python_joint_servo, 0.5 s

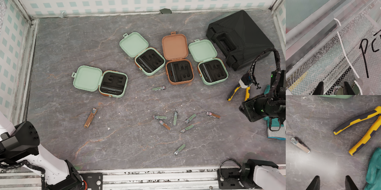R joints -8 63 47 -55 -10 -28, 230 -310 106, 33 12 -94, 36 -93 1, 35. L joints 24 106 141 -82 -21 -9, 354 529 389, 44 59 -68, 70 -70 -15, 28. Camera -20 47 880, 37 1 -93, -3 -100 -2
right.servo_j([-0.141, 1.101, 0.823, -0.958, -0.172, -0.495])
right.gripper.move(0.035)
left.servo_j([0.424, 1.853, 2.463, -1.423, -0.360, -0.149])
left.gripper.move(0.028)

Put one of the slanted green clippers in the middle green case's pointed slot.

right.servo_j([0.227, 1.145, 0.803, -0.914, -0.126, -0.393])
left.servo_j([0.416, 1.787, 2.477, -1.366, -0.356, -0.113])
